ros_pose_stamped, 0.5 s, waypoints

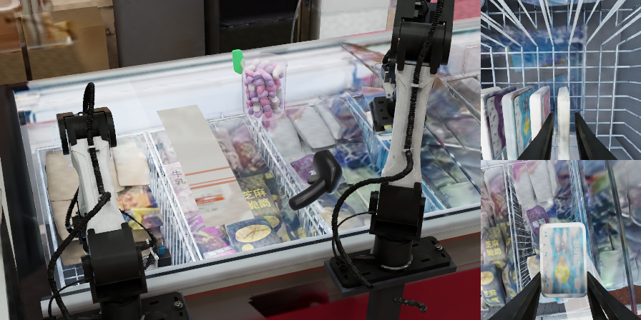R 400 -427 422, 49 -6 -87, -14 -99 -1, 60. L 338 166 141, 0 -34 -94, -100 0 0, 30. Camera -874 312 1351, 78 -25 -58, -30 -95 0
right_pose: {position: {x: 0.3998, y: -0.4273, z: 0.4221}, orientation: {x: 0.965, y: -0.071, z: 0.252, w: 0.015}}
right_gripper: {position: 0.0604}
left_pose: {position: {x: 0.3383, y: 0.1658, z: 0.1415}, orientation: {x: 0.696, y: -0.697, z: 0.120, w: 0.122}}
left_gripper: {position: 0.0300}

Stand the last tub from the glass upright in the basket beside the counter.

right_pose: {position: {x: 0.3906, y: -0.4211, z: 0.4424}, orientation: {x: 0.971, y: -0.074, z: 0.228, w: 0.001}}
right_gripper: {position: 0.0567}
left_pose: {position: {x: 0.3481, y: 0.1651, z: 0.1661}, orientation: {x: 0.695, y: -0.698, z: 0.131, w: 0.111}}
left_gripper: {position: 0.0303}
